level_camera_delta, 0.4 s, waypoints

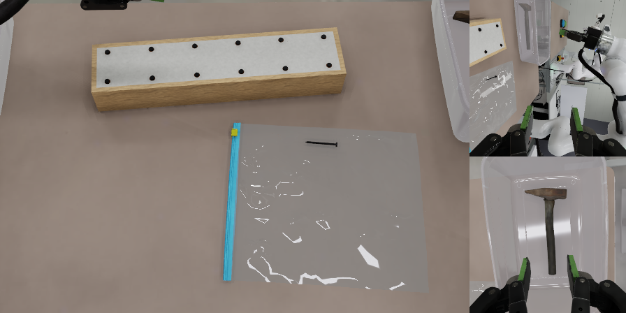R 438 661 581, -2 96 26, 100 2 -1, 45. L -90 567 527, 97 26 0, 26 -97 -3, 45. Camera 854, 0 89 45, 100 0 0

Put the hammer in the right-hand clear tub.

R501475479499500499501 L500500500500500501500
